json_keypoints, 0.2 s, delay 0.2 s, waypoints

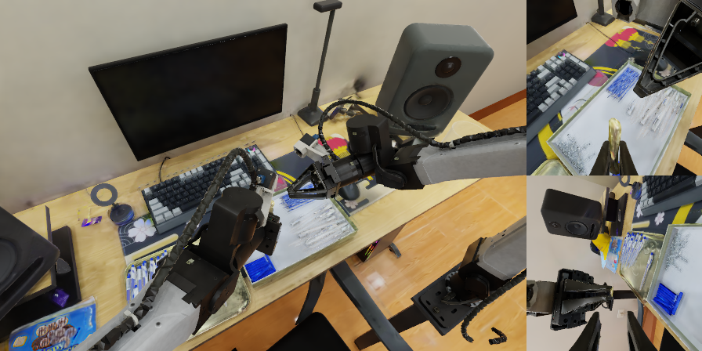R 314 -139 188, 20 95 -25, 17 -29 -94, 26. L 303 -67 179, 50 -68 -53, -80 -60 0, 11. Camera 53 77 644, 56 -30 -77, -48 -88 0
{"right": {"points": [290.1, -252.3, 218.9, 310.2, -132.1, 210.3, 318.3, -145.5, 166.6]}, "left": {"points": [243.0, 14.4, 243.3, 290.9, -76.5, 179.4, 315.4, -58.3, 179.3]}}

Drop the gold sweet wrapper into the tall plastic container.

{"right": {"points": [287.6, -244.2, 215.1, 305.7, -123.6, 208.2, 313.6, -135.9, 164.9]}, "left": {"points": [242.7, 13.5, 244.3, 292.2, -75.6, 179.4, 314.1, -59.1, 179.3]}}
